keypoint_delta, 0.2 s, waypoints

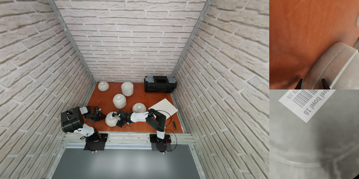R -160 846 272, -57 81 15, 26 0 97, 93. L -322 853 305, 72 68 15, 57 -70 43, 23. Camera 877, 1 77 64, 100 -1 0

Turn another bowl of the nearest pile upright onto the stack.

R489483502486489503484487504 L513499487515482490516489481
